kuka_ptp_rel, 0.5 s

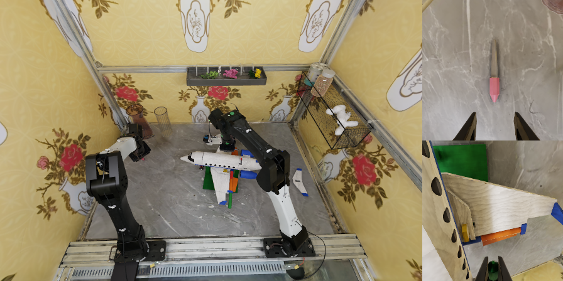R joints 34 132 136 -88 13 -45, 408 -80 172, 23 -13 -97, 95 -20 25, 11. L joints 7 116 82 -36 -12 -33, 447 396 67, 33 24 -91, 67 -74 5, 40. Camera -109 17 849, 64 -1 -77, -2 -100 0

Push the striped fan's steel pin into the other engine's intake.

R: PTP_REL {A1 0.00, A2 0.52, A3 0.92, A4 -0.73, A5 -0.23, A6 -0.20}
R: GRIP(0.0)
